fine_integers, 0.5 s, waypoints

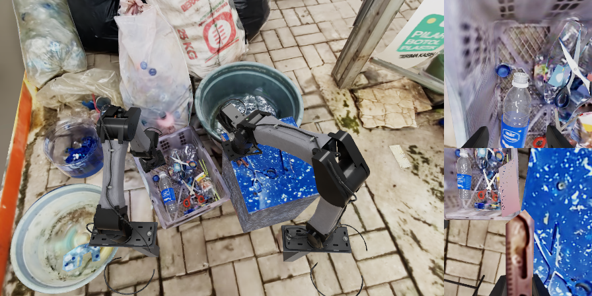R 260 -51 94, 19 14 -97, 46 -89 -4, 23. L 363 317 -229, 21 10 -97, 47 -88 1, 55. Camera -167 -28 908, 48 3 -88, 3 -100 -2
26040,-5147,9420,-29425,-7136,-3298,2257,36350,31705,-22870,-29849,-7566,-3491,5488

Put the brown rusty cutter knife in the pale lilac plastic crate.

25924,1304,8481,-28627,-8431,-3256,0,40510,37867,-20550,-29967,-7667,-5927,6038
